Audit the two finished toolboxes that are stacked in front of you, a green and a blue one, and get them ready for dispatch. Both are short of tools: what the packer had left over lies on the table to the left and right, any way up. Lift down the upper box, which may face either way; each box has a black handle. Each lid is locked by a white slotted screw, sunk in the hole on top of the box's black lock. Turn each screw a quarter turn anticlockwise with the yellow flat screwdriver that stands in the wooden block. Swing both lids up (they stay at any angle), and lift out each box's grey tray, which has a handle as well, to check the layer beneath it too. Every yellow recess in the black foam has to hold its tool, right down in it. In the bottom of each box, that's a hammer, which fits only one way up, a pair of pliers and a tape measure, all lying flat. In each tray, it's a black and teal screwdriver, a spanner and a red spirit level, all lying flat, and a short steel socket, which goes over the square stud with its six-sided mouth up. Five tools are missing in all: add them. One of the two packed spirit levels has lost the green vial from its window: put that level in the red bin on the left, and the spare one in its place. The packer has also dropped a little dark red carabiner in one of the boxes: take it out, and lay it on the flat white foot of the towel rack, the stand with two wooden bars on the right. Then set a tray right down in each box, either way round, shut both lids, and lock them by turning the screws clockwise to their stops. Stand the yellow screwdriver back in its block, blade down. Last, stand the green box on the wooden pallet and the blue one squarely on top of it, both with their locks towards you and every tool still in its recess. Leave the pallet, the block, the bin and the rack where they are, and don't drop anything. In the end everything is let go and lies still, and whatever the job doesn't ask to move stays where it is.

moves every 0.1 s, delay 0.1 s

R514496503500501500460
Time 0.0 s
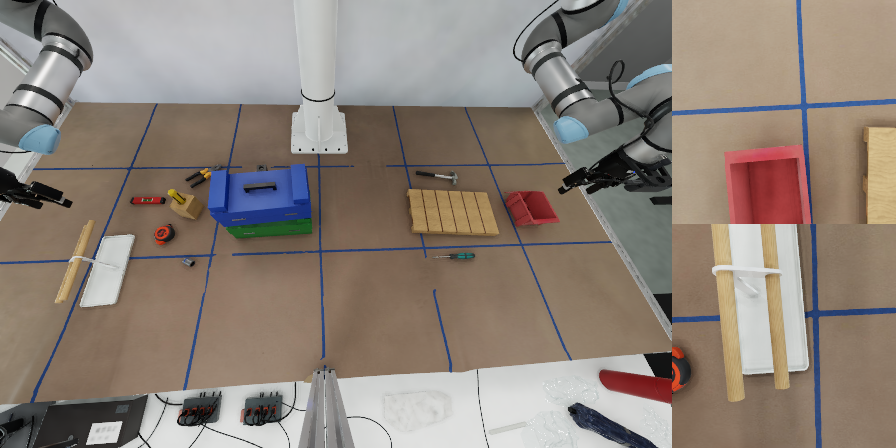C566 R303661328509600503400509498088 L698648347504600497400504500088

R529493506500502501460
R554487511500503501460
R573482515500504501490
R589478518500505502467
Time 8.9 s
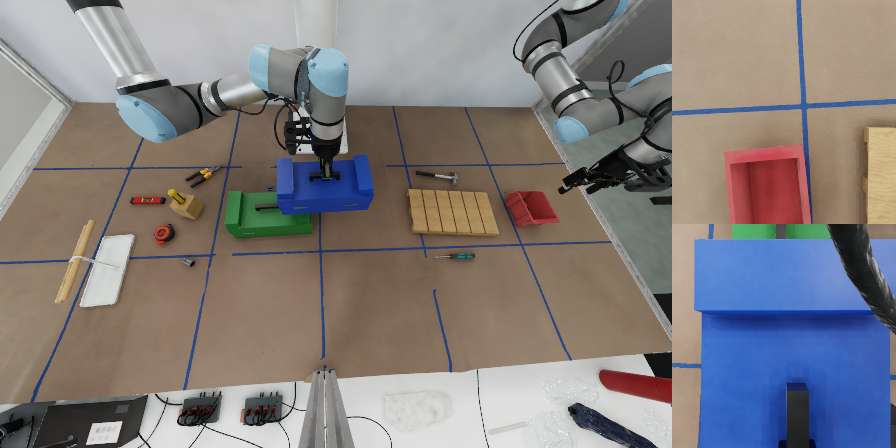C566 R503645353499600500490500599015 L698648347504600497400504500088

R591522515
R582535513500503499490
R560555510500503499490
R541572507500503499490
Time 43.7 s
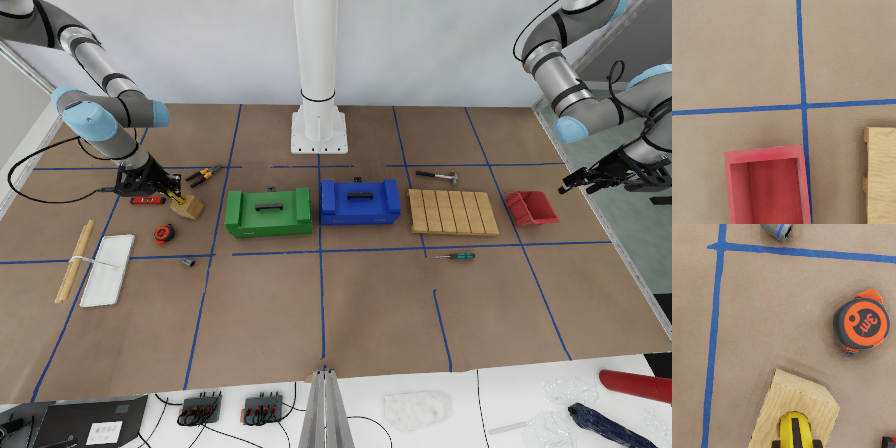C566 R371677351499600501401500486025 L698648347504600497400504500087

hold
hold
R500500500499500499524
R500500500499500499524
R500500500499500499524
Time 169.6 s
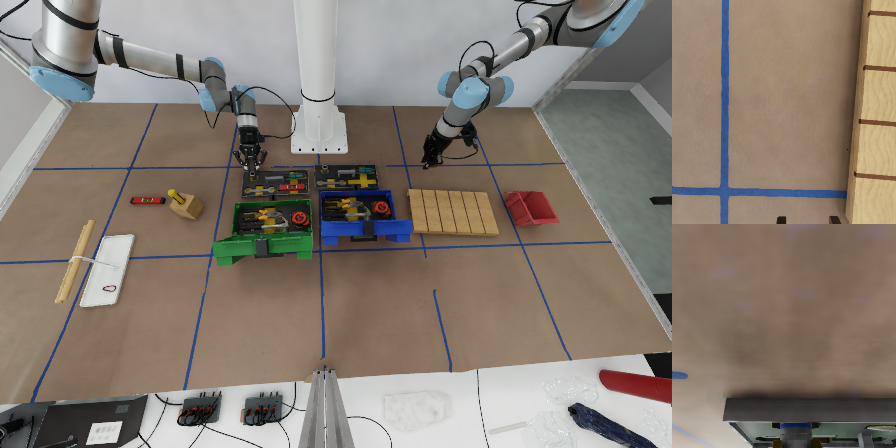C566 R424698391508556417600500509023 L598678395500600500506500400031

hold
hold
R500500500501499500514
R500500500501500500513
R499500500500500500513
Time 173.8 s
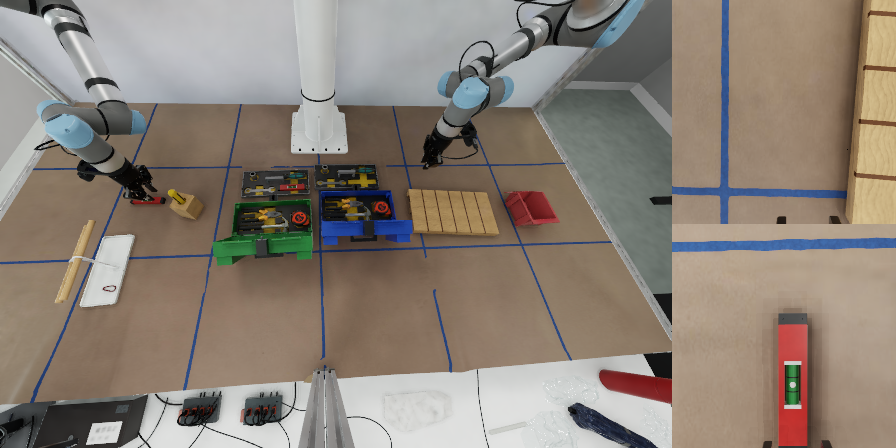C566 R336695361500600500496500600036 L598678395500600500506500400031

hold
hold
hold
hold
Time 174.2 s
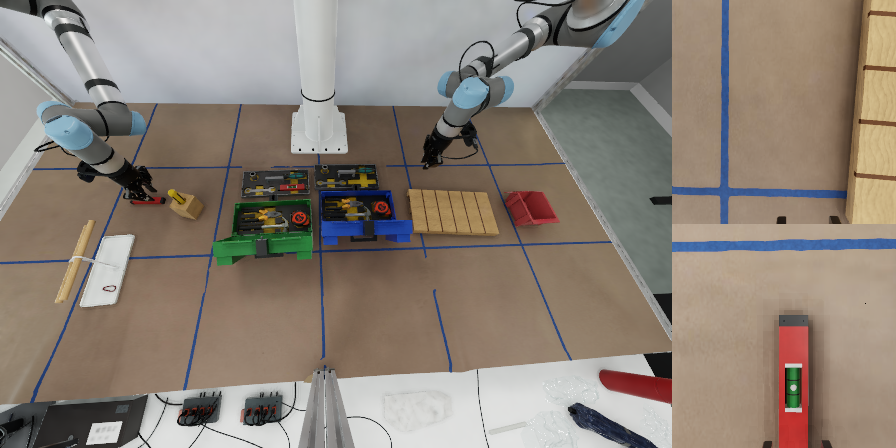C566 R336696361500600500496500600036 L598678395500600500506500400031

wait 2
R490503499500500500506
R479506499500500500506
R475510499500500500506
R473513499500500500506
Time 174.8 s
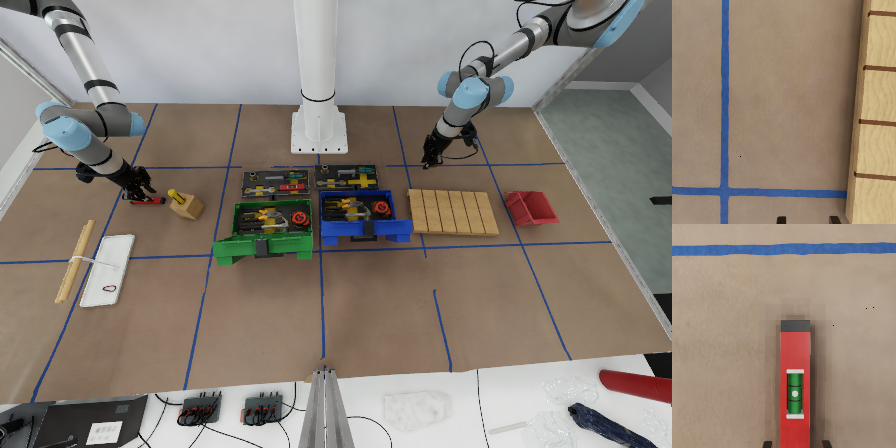C566 R334696360500600500496500600037 L598678395500600500506500400031

R479516500
R485518500
R491519501
R496519500
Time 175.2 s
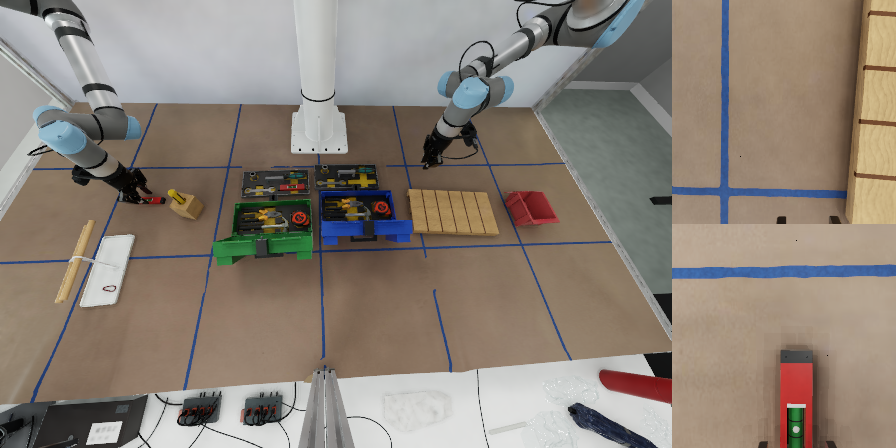C566 R329700360500600500496500600042 L598678395500600500506500400031

R498515500
R499510500
R500506500
R500503501
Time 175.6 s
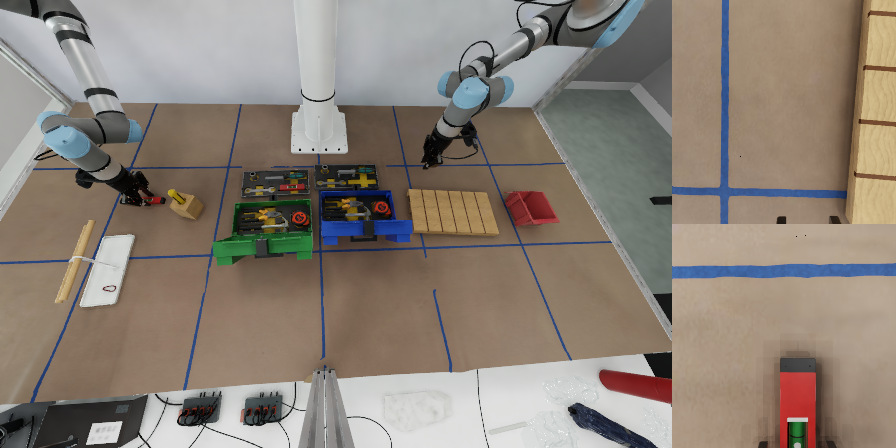C566 R328704360500600500496500600042 L598678395500600500506500400031

hold
hold
hold
hold
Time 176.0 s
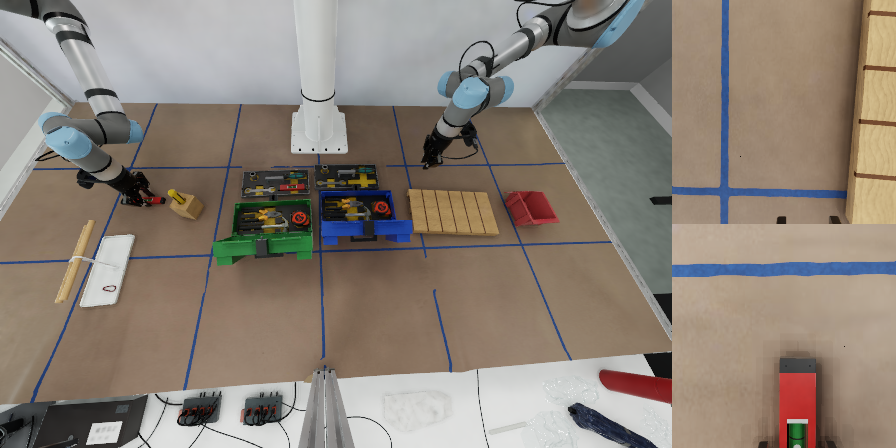C566 R328704360500600500496500600042 L598678395500600500506500400031

hold
R500499500500500500460
R500499500500500500460
R500499500500500500460
hold
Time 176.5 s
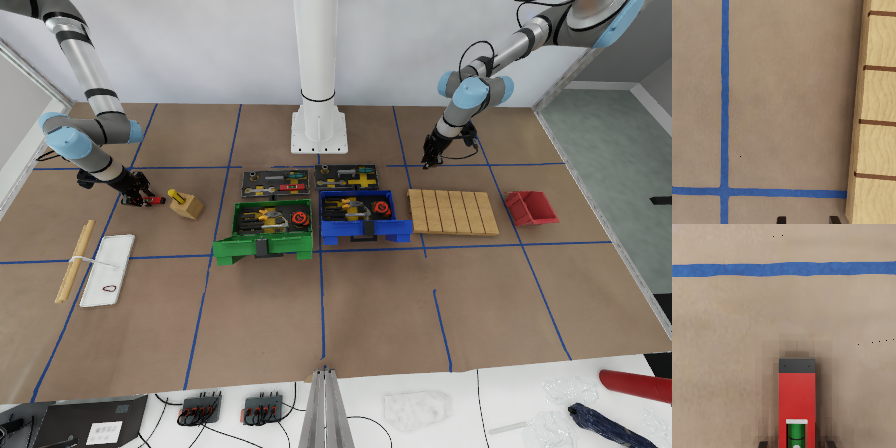C566 R328704360500600500496500600038 L598678395500600500506500400031

R500500500500500500467
R500500500500500500477
R500500500500500500477
R500500500500500500477
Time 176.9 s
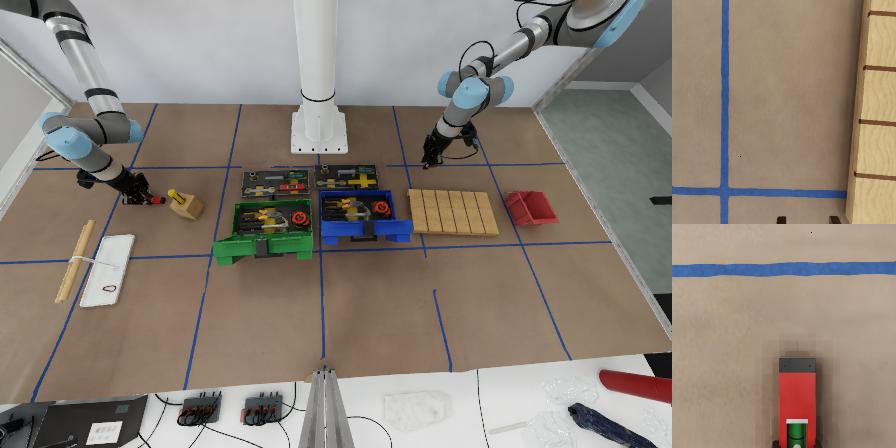C566 R328704360500600500496500600024 L598678395500600500506500400031

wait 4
R500489500
R500478500
R504467504
R509459509
R524453520
R538449529
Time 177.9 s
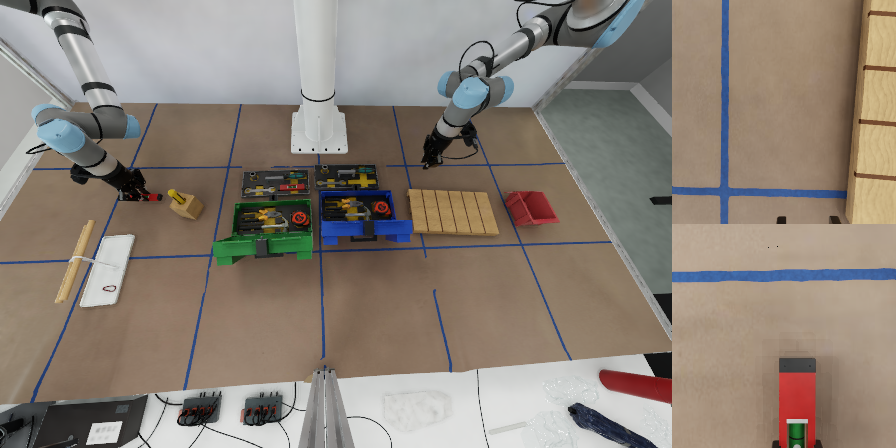C566 R329697361500600500496500600024 L598678395500600500506500400031

R559455534
R575463536
R589474535
R597483533
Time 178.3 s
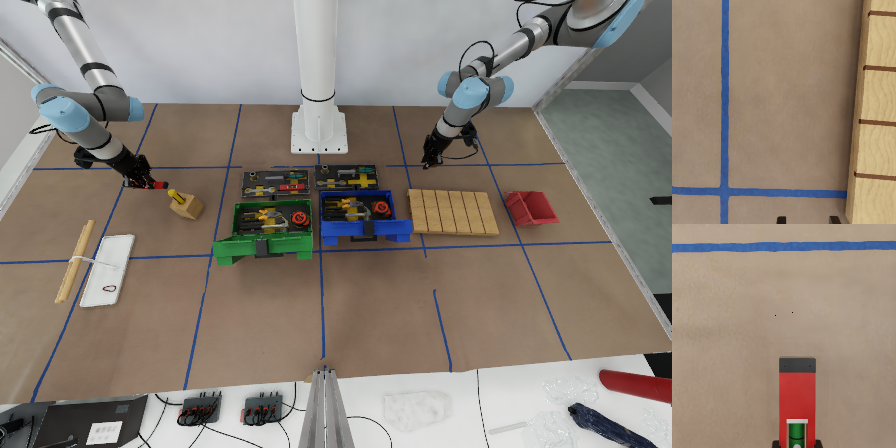C566 R341687368500600500496500600024 L598678395500600500506500400031

R602490529
R605493526
R608496521
R609497517
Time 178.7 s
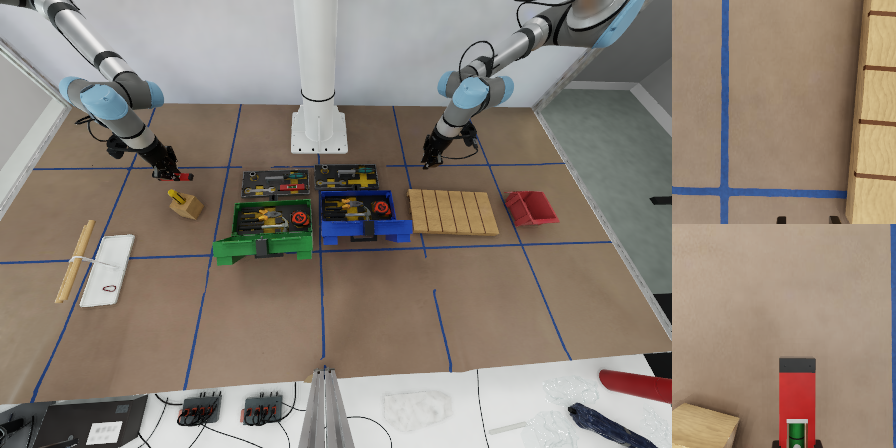C566 R365683376500600500496500600024 L598678395500600500506500400031

R610498513
R611498509
R611499506
R611499504500499500490
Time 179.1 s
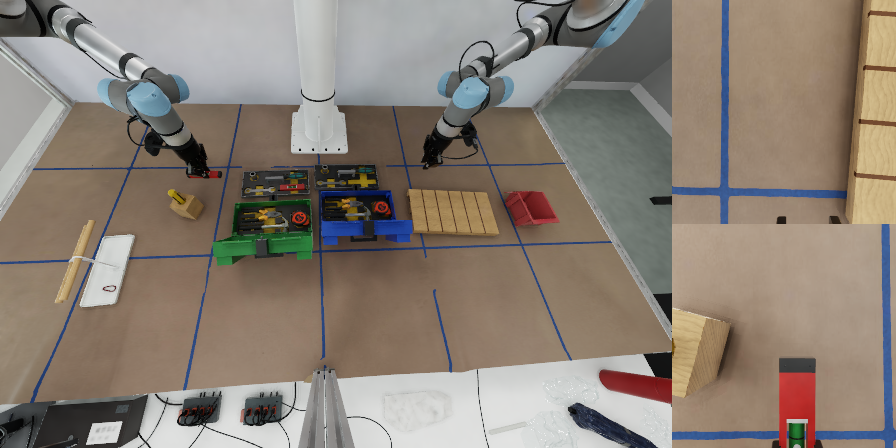C566 R391683379500600500496500600024 L598678395500600500506500400031

R611499503
R611499503
R610500503
R610500503
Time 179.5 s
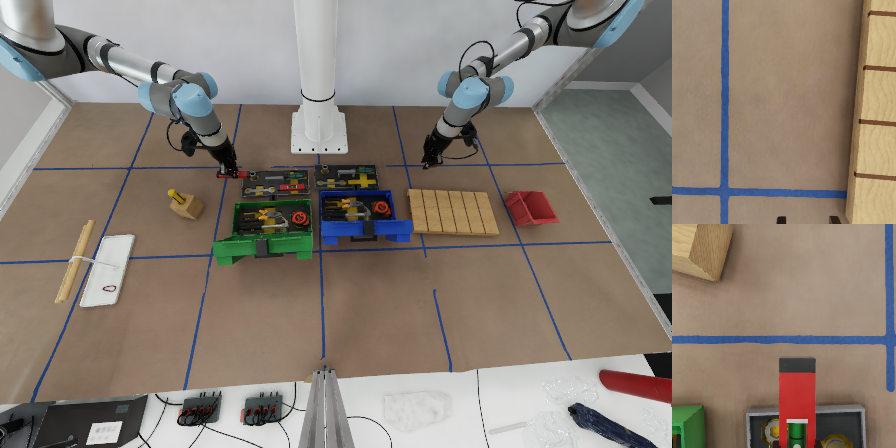C566 R418683380500600500495500600024 L598678395500600500506500400031

R611500503
R611499502
R611499502
R611499502
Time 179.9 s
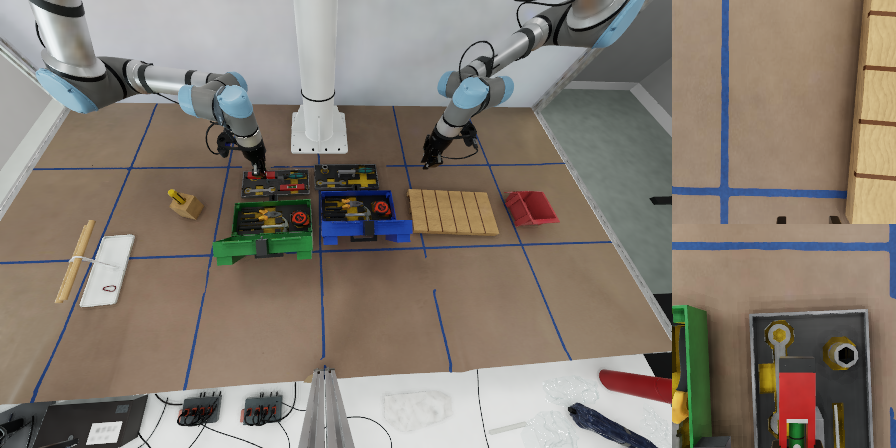C566 R444683380500600500495500600024 L598678395500600500506500400031

R611499502
R611500503
R611500505
R611500506
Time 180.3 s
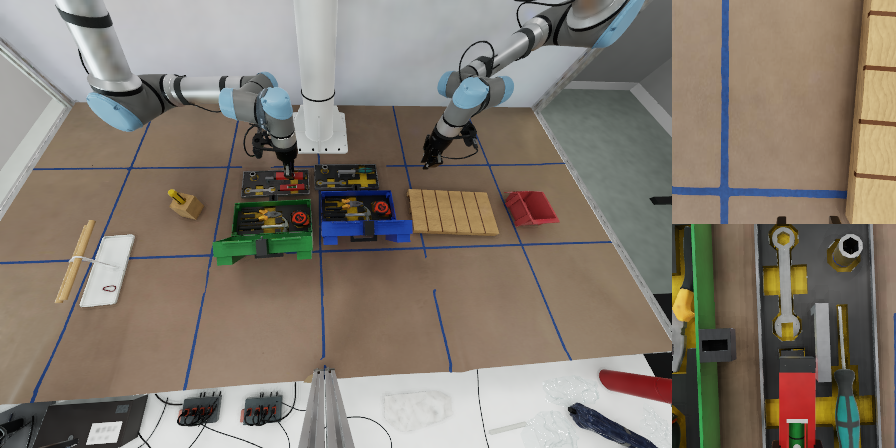C566 R471683381500600500495500600024 L598678395500600500506500400031

R610501510
R610502512
R610503516
R610504519500499500490
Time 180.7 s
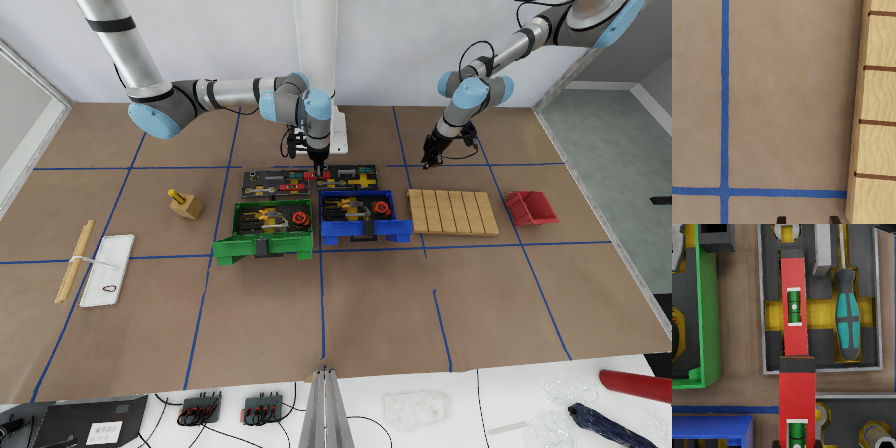C566 R497684383500600500495500600024 L598678395500600500506500400031

R609505521
R608506522
R597509521
R585512519
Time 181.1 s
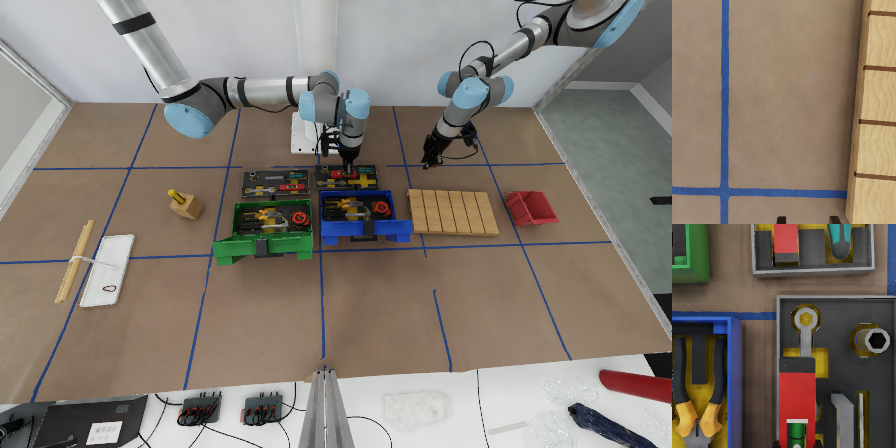C566 R526685388500600500494500600024 L598678395500600500506500400031

R563523516
R544533513
R527536509
R515535506
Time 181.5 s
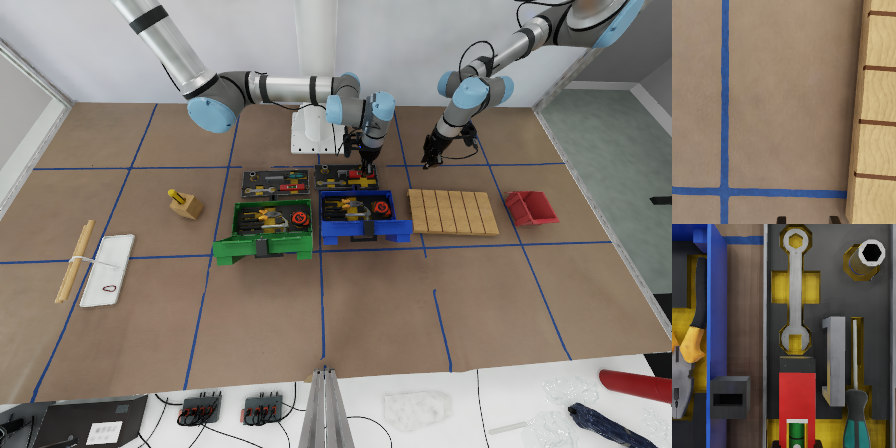C566 R539690391500600500494500600024 L598678395500600500506500400031

R508530504
R505524502
R503516502
R503510501
